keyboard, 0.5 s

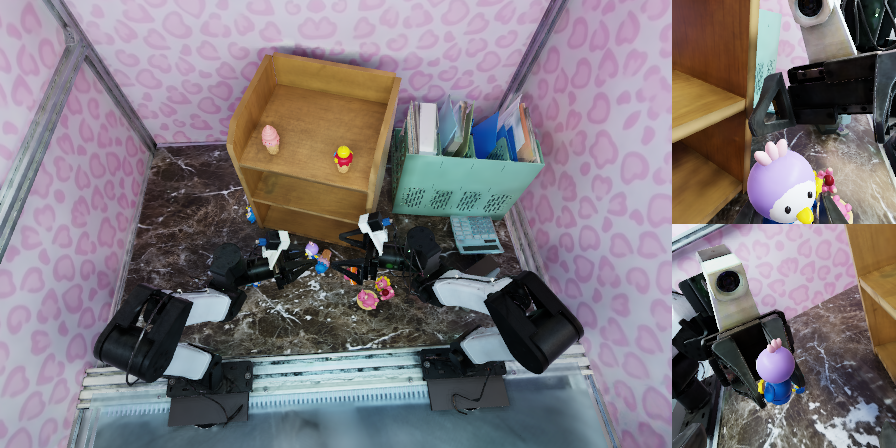R 5 778 347, -98 6 17, 18 38 91, 91. L -68 795 342, 96 2 27, 27 -16 -95, 31. Camera 972, -1 88 47, 100 1 0

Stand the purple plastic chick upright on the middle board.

L> w1 x31
